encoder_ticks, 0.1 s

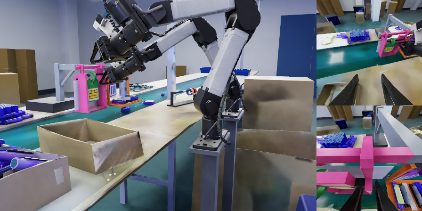R joints 40 120 88 -3 35 22, 498 67 153, 89 -1 -46, -2 -100 -1, 26. L joints 32 68 56 -25 38 25, 340 313 248, 86 -19 -47, -21 -98 0, 51. Camera -165 1025 258, 39 -90 -18, -92 -39 0
2501,3411,3054,2013,2449,2302,26,2412,2817,2684,1761,2479,2331,51

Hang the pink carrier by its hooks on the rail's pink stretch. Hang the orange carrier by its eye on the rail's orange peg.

2502,3406,3046,2021,2455,2303,26,2412,2817,2684,1761,2479,2331,52
